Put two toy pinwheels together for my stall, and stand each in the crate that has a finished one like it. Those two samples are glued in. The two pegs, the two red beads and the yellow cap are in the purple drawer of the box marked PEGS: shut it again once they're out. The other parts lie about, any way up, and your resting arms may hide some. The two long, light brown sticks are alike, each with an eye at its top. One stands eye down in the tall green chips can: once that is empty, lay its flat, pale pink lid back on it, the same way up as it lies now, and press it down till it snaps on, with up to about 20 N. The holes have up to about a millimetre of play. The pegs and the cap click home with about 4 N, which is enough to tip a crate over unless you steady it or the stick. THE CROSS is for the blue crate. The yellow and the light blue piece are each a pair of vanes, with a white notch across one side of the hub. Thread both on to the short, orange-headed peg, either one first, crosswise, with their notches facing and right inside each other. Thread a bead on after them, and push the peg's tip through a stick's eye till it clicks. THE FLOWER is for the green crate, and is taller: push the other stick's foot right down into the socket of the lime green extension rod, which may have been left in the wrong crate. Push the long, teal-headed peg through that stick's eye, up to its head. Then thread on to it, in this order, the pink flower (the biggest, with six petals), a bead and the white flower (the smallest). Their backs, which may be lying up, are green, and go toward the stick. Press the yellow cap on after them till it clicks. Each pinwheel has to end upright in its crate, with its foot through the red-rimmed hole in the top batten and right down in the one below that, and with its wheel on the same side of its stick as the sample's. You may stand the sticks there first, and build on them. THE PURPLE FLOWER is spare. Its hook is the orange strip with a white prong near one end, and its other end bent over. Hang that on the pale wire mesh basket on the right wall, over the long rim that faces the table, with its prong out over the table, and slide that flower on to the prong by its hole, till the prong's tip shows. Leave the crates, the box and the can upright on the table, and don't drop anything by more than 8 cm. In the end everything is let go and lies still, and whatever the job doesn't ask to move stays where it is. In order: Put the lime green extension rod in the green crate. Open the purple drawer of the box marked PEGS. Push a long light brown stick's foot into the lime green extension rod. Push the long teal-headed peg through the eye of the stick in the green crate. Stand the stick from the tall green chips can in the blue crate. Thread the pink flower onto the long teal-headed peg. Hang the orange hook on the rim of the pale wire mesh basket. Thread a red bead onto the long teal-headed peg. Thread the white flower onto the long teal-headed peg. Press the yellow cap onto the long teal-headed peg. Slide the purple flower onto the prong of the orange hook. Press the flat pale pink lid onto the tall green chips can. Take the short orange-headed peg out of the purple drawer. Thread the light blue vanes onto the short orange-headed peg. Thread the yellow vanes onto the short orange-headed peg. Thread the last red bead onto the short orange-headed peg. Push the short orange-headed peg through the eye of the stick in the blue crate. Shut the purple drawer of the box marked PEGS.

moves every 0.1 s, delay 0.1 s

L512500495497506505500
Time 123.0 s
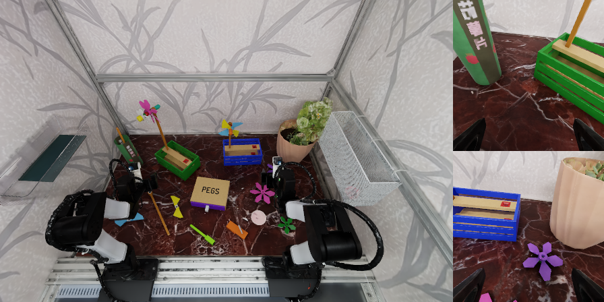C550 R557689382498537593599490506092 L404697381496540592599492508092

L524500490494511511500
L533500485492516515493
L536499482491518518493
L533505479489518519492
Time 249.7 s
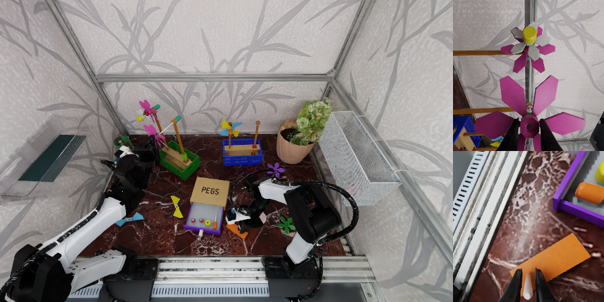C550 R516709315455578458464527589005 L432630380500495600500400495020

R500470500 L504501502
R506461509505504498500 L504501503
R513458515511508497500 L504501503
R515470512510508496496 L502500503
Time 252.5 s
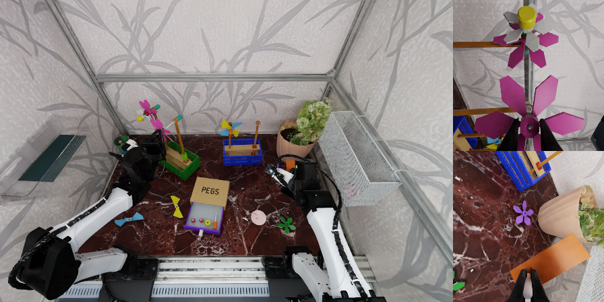C550 R565663356507566575550433555005 L437629386503495600500400495020

R533457523524518493496 L500502500
R535452524525520492496 L500502500
R531456521523518493496 L500502500
R531452523524519493496
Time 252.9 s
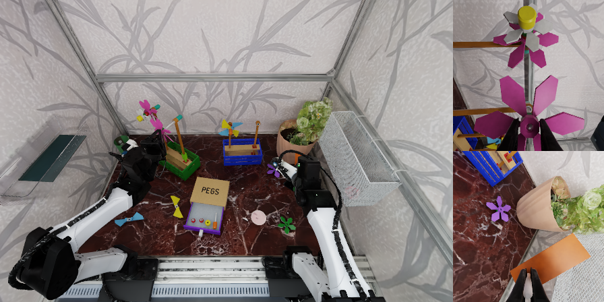C550 R572657361521556580552424540005 L437629386503495600500400495020

R533446524527521492496
R529448521525518493496
R529442523527520493496
R530436525529521493496
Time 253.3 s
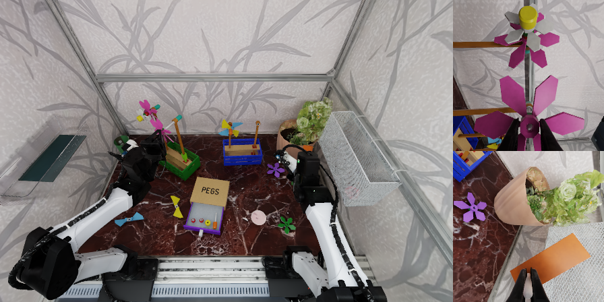C550 R578652366534546582551418525005 L437630386503496600500400496020

R526441521527519494496
R524439522529520494496
R523437522530522493496
R524435525533525494496
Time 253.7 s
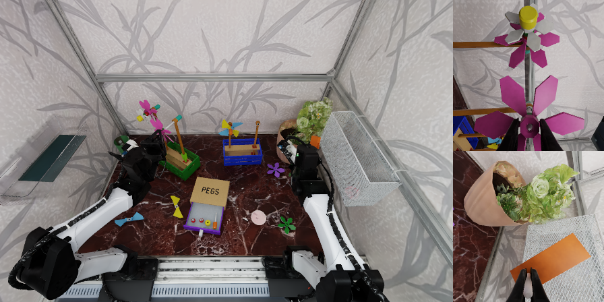C550 R583645374547533582547412508005 L437630386503496600500400496020

R525435523534527495496
R527437516535528496496
R527439510535528498496
R522446501531523499496
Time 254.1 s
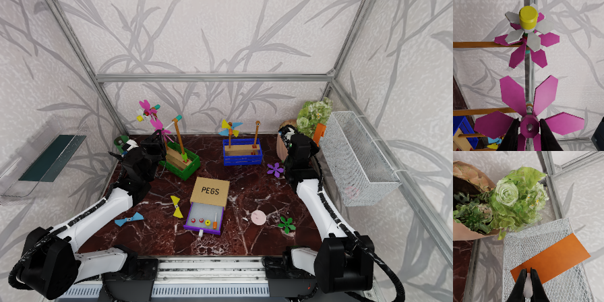C550 R588638384564516575541410484005 L437630386503496600500400496020

R522453495527519500496
R521458491524516501496
R521462491522514501496
R520467492519512501496
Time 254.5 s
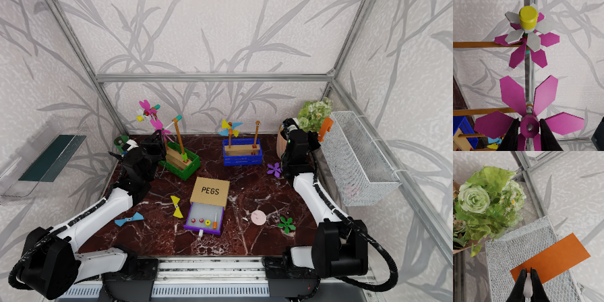C550 R591633386572506569537413469005 L437630386503496600500400496020

R520470491518512501496
R519471492517511501496
R518471492517511501496
R517472492517510501496
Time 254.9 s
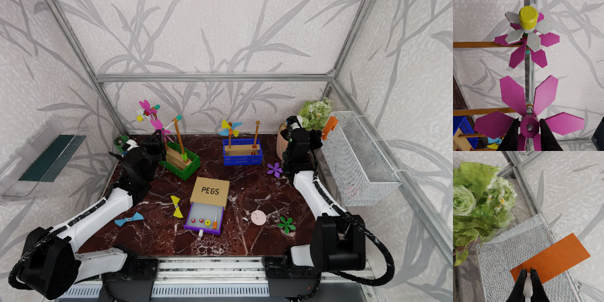C550 R595632386575504566536414464005 L437630386503496600500400496020

R515472490516509501496
R511473490515508501496
R509474490514507501496
R509474490514507501496
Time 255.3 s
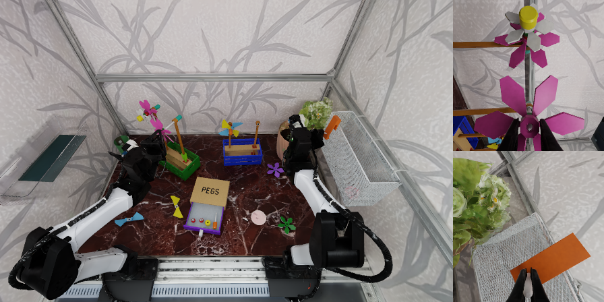C550 R596631386577502564535415461005 L437630386503496600500400496020

R508475490513507501496
R508476490513507501496
R507478491512506501496
R505483493510504500496
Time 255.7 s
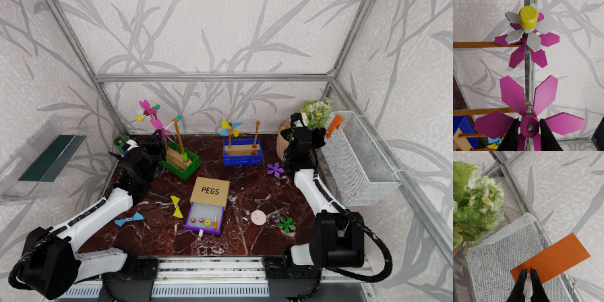C550 R597628385579499561533417455005 L437630386503496600500400496020

R503489495507502500496
R501493497504501500496
R500497499
hold
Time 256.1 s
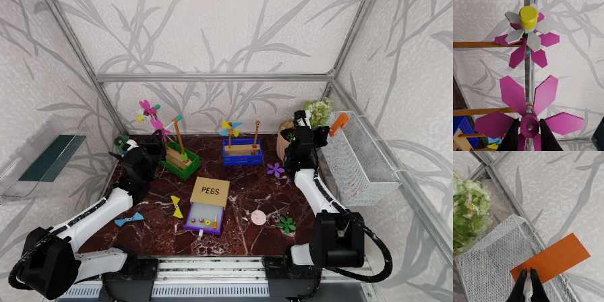C550 R598625384581495558532420449005 L437630386503496600500400496020

hold
hold
R507500500 L504500505
R515500500 L507500510
R516500500 L510498515
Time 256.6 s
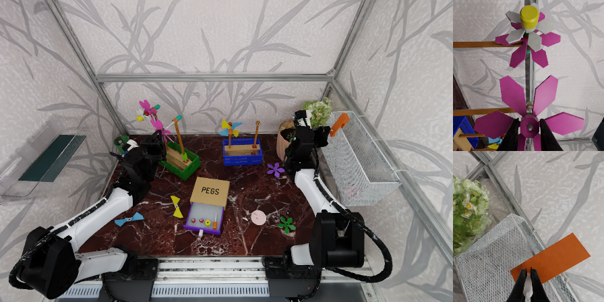C550 R601625383582495557531420448005 L437630387502495600500400495020

R511501502499497500496 L512497517
R505501503499496500496 L512498517
R508502501 L512498517
R506506500 L512498517
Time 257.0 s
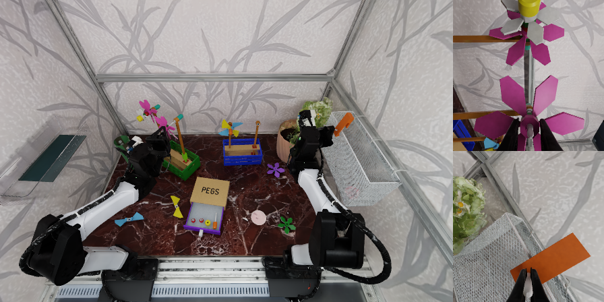C550 R603625385580494560533421449005 L441630392502495600499400495020

R505511498 L512498517
R505516497 L508499512500500500514
R504520497 L505499507500500500514
R503524497 L494500491499500500513
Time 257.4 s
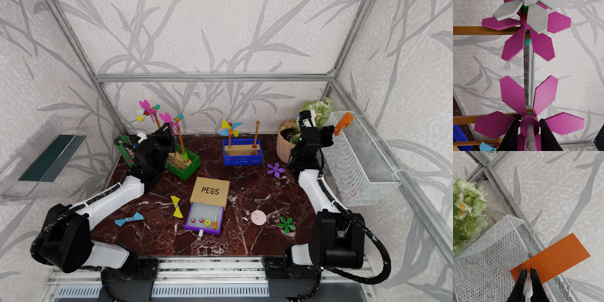C550 R603626385579494561533421448005 L444630396502495600500400495032

R502526498497502500496 L485498478
R500526499 L477498467
R498527500 L475496462
R498524500 L473497463500501500500
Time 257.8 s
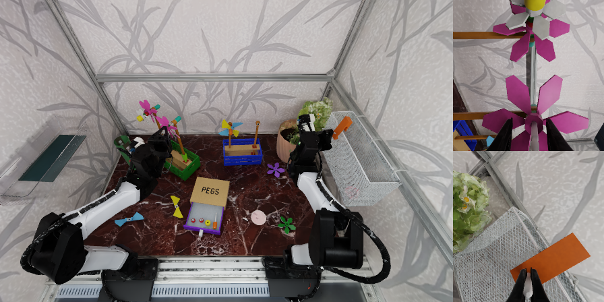C550 R603629384580493560533422447005 L439630388503495600499400495033

R500521500496501500496 L474503464498502501500
R501518500496501500496 L492519474490507502500
R500518501495501501496 L510532485484511503500
R499517501495501501496 L515531495484510503500
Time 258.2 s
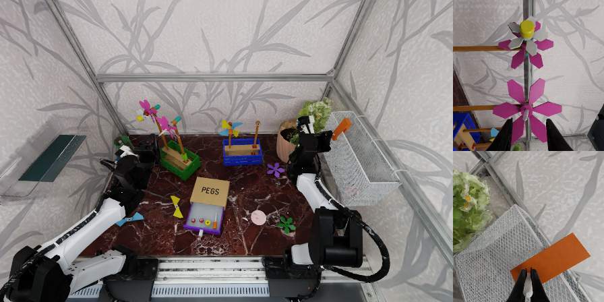C550 R603630384580492560533422446005 L434631378506497600500400497033

R499517501495501501496 L521539497482511503500
R501517501495501500496 L524539497481512502500
R501515500496501500496 L523532497484511501500
R501509500 L525533495483511501500
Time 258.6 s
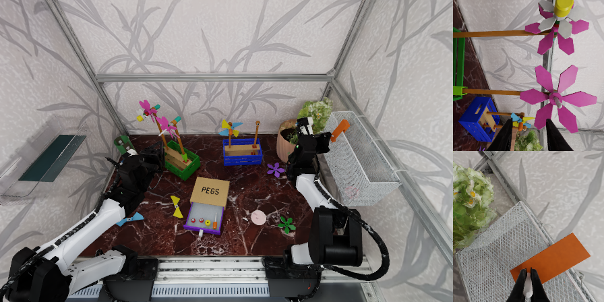C550 R602634384580495560533420449005 L440643378515515598505401515033

R501502499 L526531494482511501500
L522522495485509500500
L523524493484509501500
L524527490483510501500
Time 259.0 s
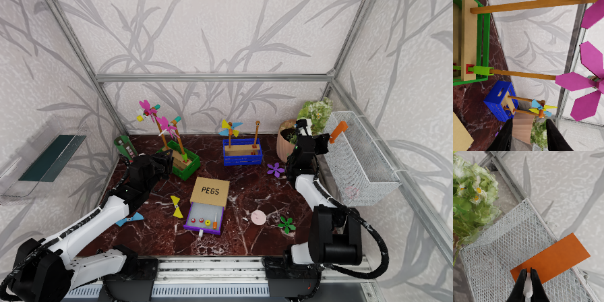C550 R602635384580495560533420450005 L447653376524531592510405529033

L520522491485508500500
L520525488483509500500
L521527485482509501500
L519520487485508500500
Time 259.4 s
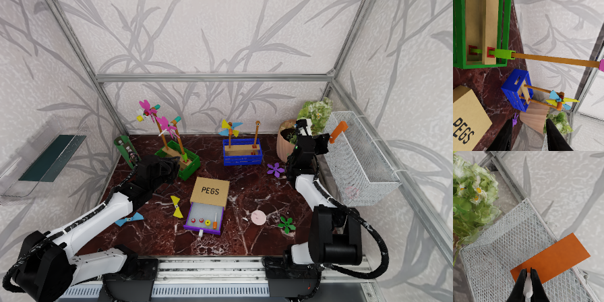C550 R602635384580495560533420450005 L453662373532546583515411543033

L520524484483508501500
L519526482481507501500
L516520484484506501500
L516523480482506502500
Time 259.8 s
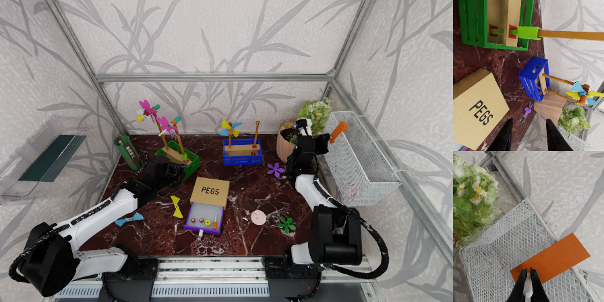C550 R602635384580495560533420450005 L460670369537559572522419555033

L516526477480507502500
L513520481483505502500
L513523476481505502500
L512524472479506503500
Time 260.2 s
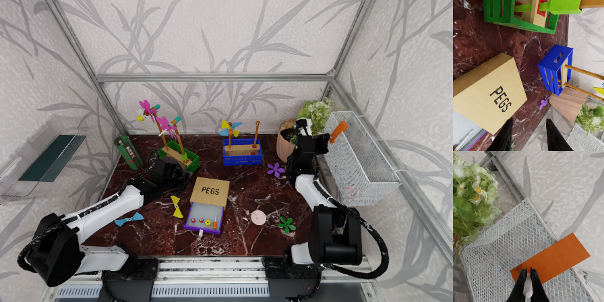C550 R602635384580495560533420450005 L464678363540571559528430566033

L511518477483505502500
L510521473480504503500
L509523468478504504500
L507517473482503503500
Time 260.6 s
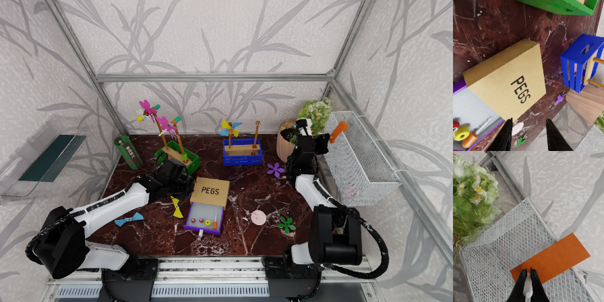C550 R602635384580495560533420450005 L468685356540581543535443574033

L506520469480503504500
L505521465478503505500
L505517471481503504500
L503518467480503505500
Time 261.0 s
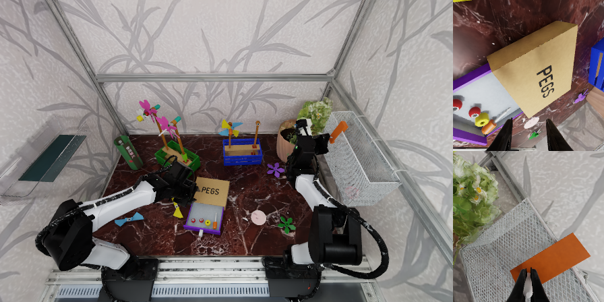C550 R602635384580495560533420450005 L471692348539588526542458581033

L501516467480502506500
L502515468481501506500
L501515471483501505500
L499513475485500505500
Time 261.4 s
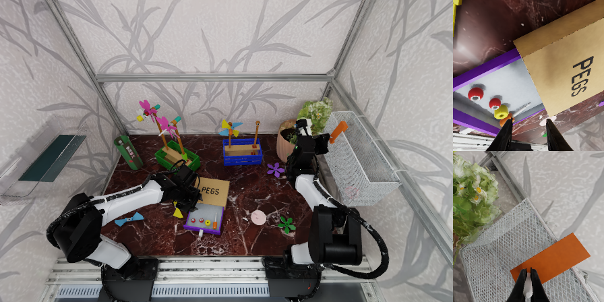C550 R602635384580495560533420450005 L473698340535593512546472584033

L498512479487499505500
L498511481489499504500
L498508484490499504500
L497506485491498504500
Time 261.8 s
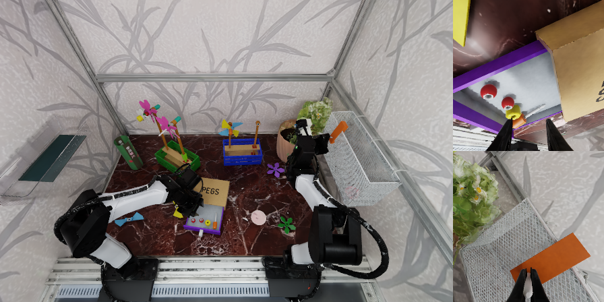C550 R602635384580495560533420450005 L474701337534594505548479585033

L496508485491498504500
L496507485491498504500
L496508485491499504500
L495507486492499504500
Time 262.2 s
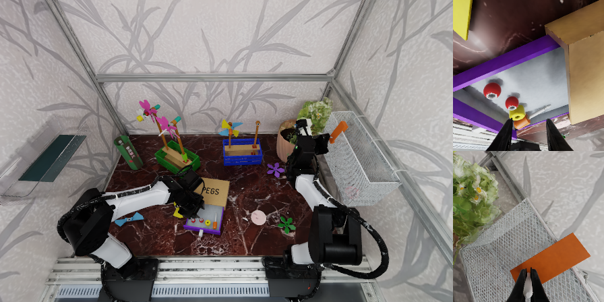C550 R602635384580495560533420450005 L474703335533594501548482586033

L494505488493498504500
L494503489494498504500
L493503490494498504500
L493503490494498504500
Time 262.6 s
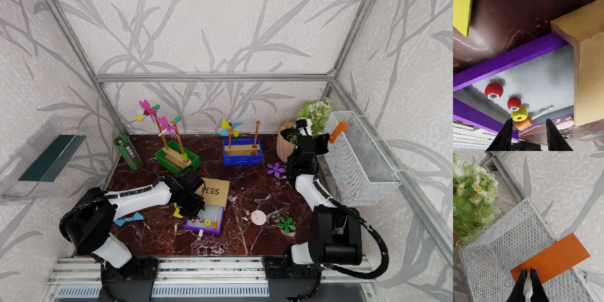C550 R602635384580495560533420450005 L475703334532595500549483586033

L493503491494498504500
L494502492495498503500
L496501494496499502500
L498499497
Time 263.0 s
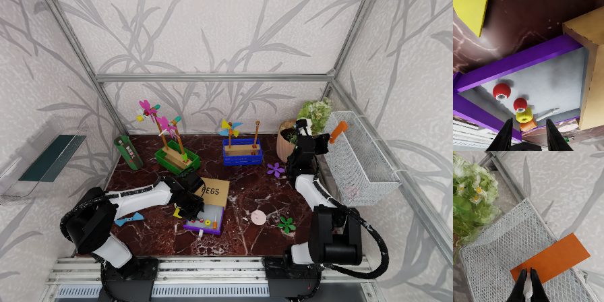C550 R602635384580495560533420450005 L473704332530595497548488587033

hold
L501499501
L502498503
L502499503
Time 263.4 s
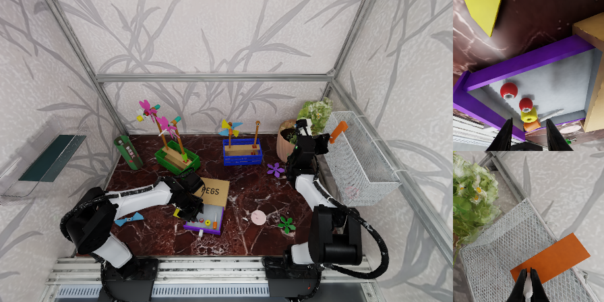C550 R602635384580495560533420450005 L473704331529595496548489587033

L501499502
hold
hold
R500500500500500500524 L502509498498501502500
R500500500500500500524 L503518495496502505500
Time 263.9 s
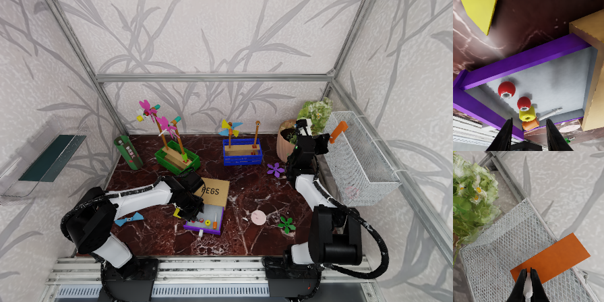C550 R603635384580495559532420449010 L473704332529595495548489587033

R487501495500499500517 L503521495495502506500
R467501493500496500500 L504517496495502505500
R456505488497493501500 L504511499497502504500
R453505485496492502500 L504509500497502503500
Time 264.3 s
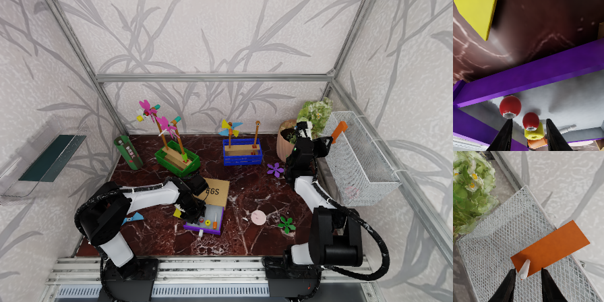C550 R599637380582497557532419450027 L474711330524597489550498587033

R468504488496493502500 L501507498497501503500
R481518492491492505500 L498505496498501502500
R489531496485489508500 L498502496
R491543494481487512500 L498500497
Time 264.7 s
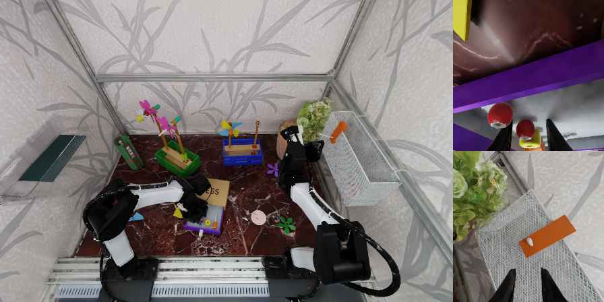C550 R593639375580502559535418455027 L475712331522597488550500586033

R492549493479485515500 L498500496
R492555489478486517500 L498500496
R490559486477487519500 L498500497
R487547491482489516500 L498500497
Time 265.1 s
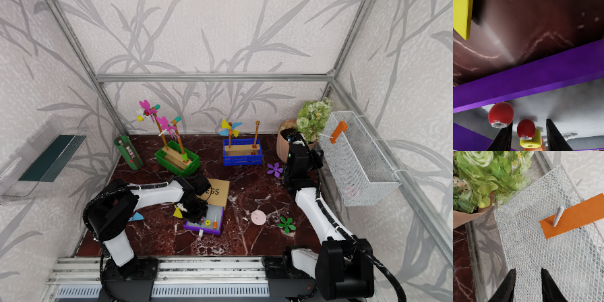C550 R594650370575523563549417473027 L475712330522597487551500586033

R486545488482490517505 L498500498
R485545484482490518505
R486535487486491515500
R484534484486492516500
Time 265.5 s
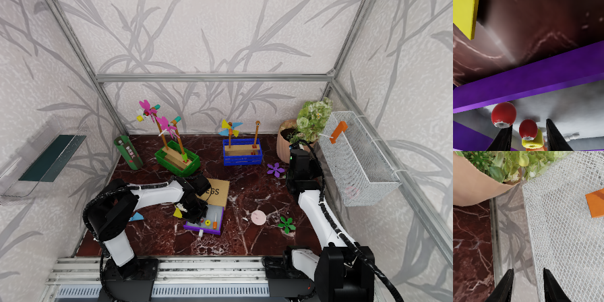C550 R594662365568542560560421488032 L475712330521597487551501586033

R482539481484492518500
R484533485486493515500
R482534481485493516505
R479537478483493518505
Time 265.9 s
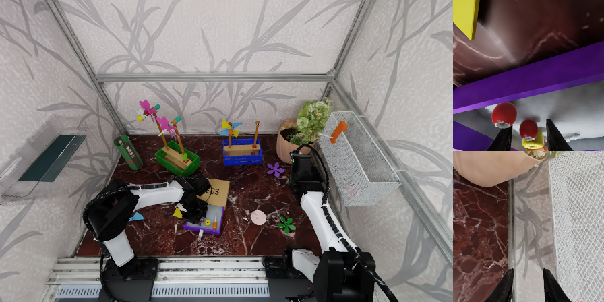C550 R592670359562557554568427499034 L475713330521597487551501586033

R481530482486493516500
R479531478484493517500
R476533475483493518500
R472536470480492520505
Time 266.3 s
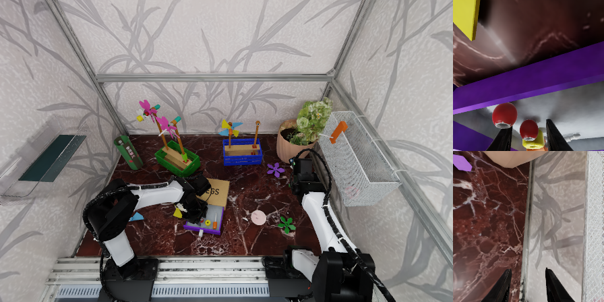C550 R590678353553571546576436511036 L475713330521597487551501586033

R470537467478492521505
R468537465477491522505
R466537464476491523500
R464536463476491523500
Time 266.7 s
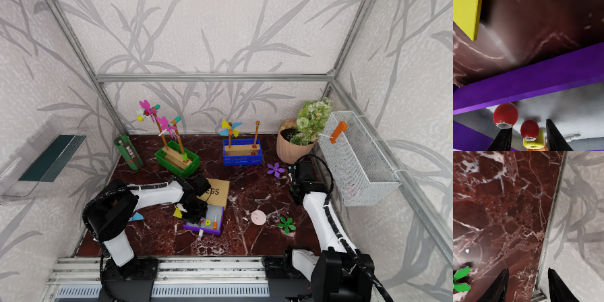C550 R585687344540585534584451524043 L475713330521597487551501586033

R463535461475491524500
R463533460476491524500
R464530461477492523500
R467524466481492520500
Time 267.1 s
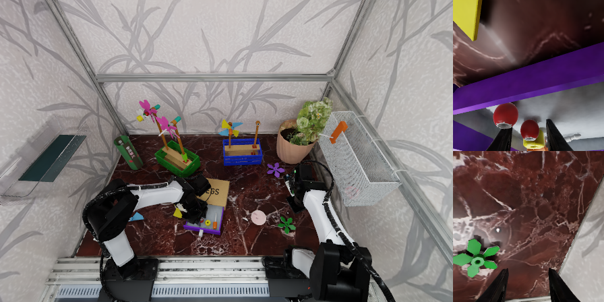C550 R579695335524595518589471535043 L475713330521597487551501586033

R470521472485493518500
R474519476488495516500
R476518479489495514500
R478515482490496513500
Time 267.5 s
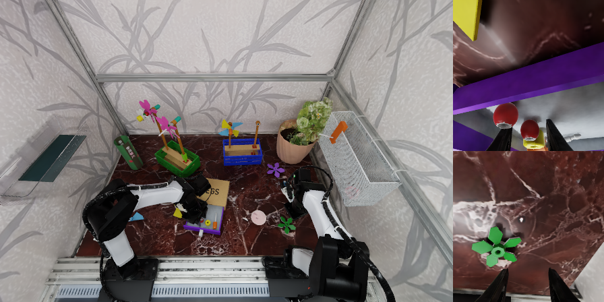C550 R575700330514599509591483539043 L475713330521597487551501586033

R480512485492496512500
R481511486493496511500
R482510487493496510500
R482510487493496510500
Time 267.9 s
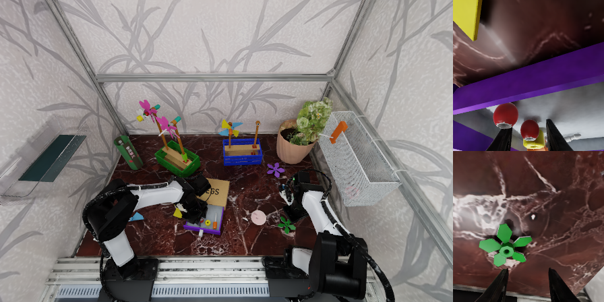C550 R573703327510599505591489540043 L475713330521597487551501586033

R482510488493496510500
R483508489494496510500
R484505491495497509500
R485503493496497508500
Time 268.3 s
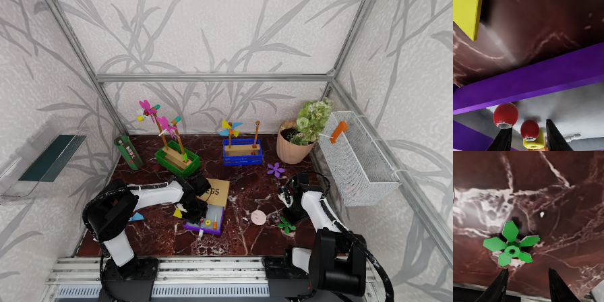C550 R572705326508600502591492541043 L475713330521597487551501586033

R486502493496497508500
R486502493496497508500
R486502493496497508500
R487502493497497507500
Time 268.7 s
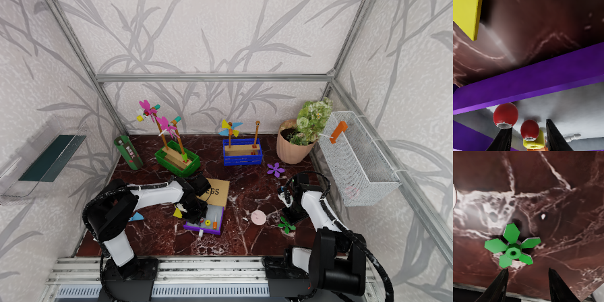C550 R571705326506600502591494541043 L475713330521597487551501586033

R490501494497498505500
R494500495498499503500
R497500496
R499500498
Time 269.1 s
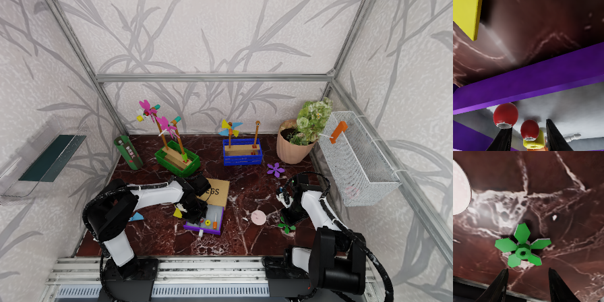C550 R569706325501600500591499542043 L475713330521597487551501586033

hold
hold
hold
R498510499 L500500500500500500467
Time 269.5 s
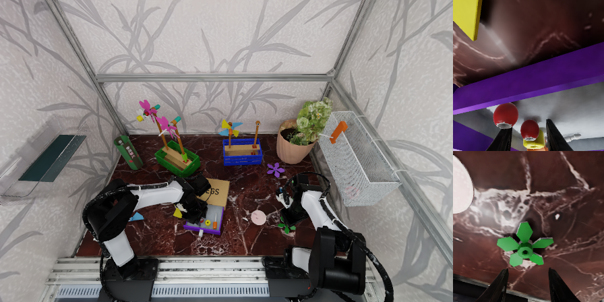C550 R569706324501600499591500542043 L475713330521597487551501586033

R496519499 L500500500500500500467
R497521500501499499500 L500486500500500500482
R500517506502499499500 L500471500500500500482
R502512511504500499500 L501460510503501495482
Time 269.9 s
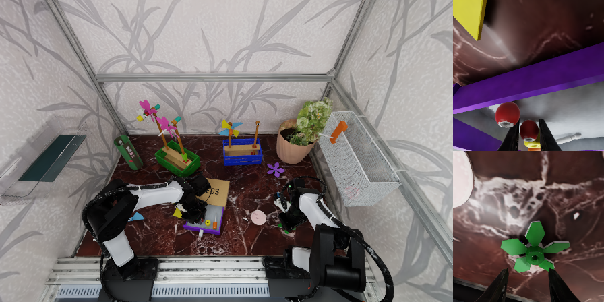C550 R567711321500600496589502545043 L474711329521597486551502586018

R503511511505500499500 L504455520506502490490
R502509509504499500500 L503464520506503489490
R502505508504499500500 L500470527507504487490
R502502509503500500500 L500471531510506484490
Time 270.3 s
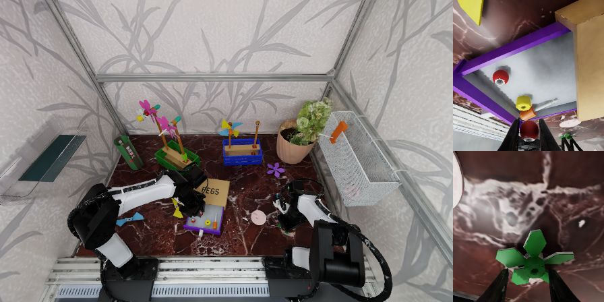C550 R567714322500600497589501546043 L475698334530595492552491585018

R502501508503500500500 L501477527509505486490
R502501506 L503472531513506484490
R502500506 L503470535516507483490
R501500505 L504476530514506486490
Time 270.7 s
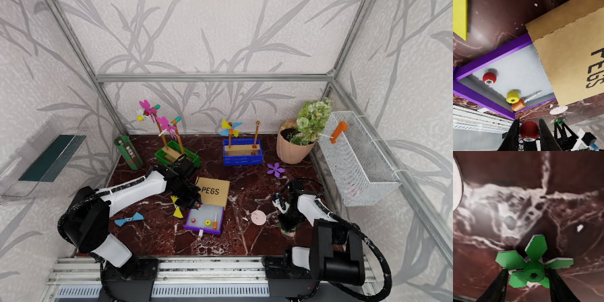C550 R567714323500600498589500546043 L472692341541591498553478582018

R501500503 L501473534517506485490
R501500502 L500470535520508485490
L495465540524507484490
L492463542527508484490
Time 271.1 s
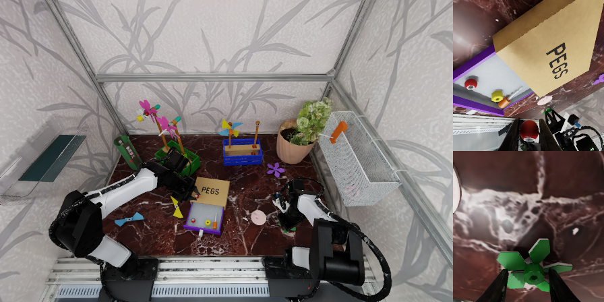C550 R568714324500600500589500546043 L470685350552585509552460575018

L491463539528509485490
L489463538529509487490
L487462536530509489490
L486460535532509490490
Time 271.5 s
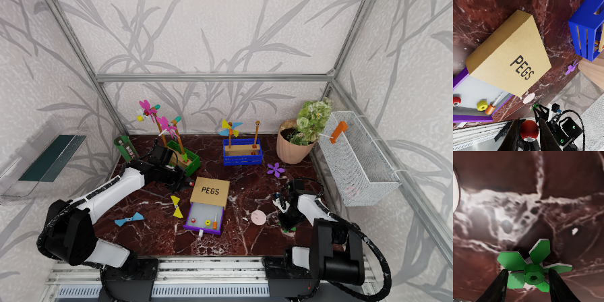C550 R568715324500600500589500546043 L465676358561576523550441563018

L484459533533508491490
L483459531534508493490
L482458529534508495490
L481457528535507496490
